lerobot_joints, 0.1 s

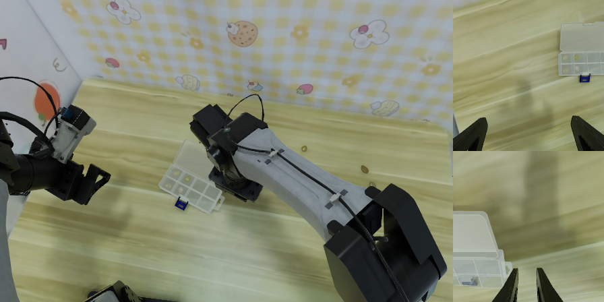R joints 45 115 88 -62 0 68, 268 39 59, 1 1 -100, -39 -92 -1, 21. L joints 37 74 64 -65 24 56, 250 329 169, 43 -19 -88, -39 -92 1, 91. Camera 61 10 723, 40 9 -91, 11 -99 -5
{"right_j1.pos": 45.1, "right_j2.pos": 114.8, "right_j3.pos": 87.8, "right_j4.pos": -62.1, "right_j5.pos": -0.1, "right_j6.pos": 67.8, "right_grip.pos": 23, "left_j1.pos": 36.6, "left_j2.pos": 74.5, "left_j3.pos": 64.0, "left_j4.pos": -64.6, "left_j5.pos": 24.0, "left_j6.pos": 55.7, "left_grip.pos": 99}

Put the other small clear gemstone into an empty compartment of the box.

{"right_j1.pos": 40.0, "right_j2.pos": 106.7, "right_j3.pos": 78.0, "right_j4.pos": -59.5, "right_j5.pos": -0.9, "right_j6.pos": 61.8, "right_grip.pos": 29, "left_j1.pos": 36.6, "left_j2.pos": 74.5, "left_j3.pos": 64.0, "left_j4.pos": -64.6, "left_j5.pos": 24.0, "left_j6.pos": 55.7, "left_grip.pos": 100}
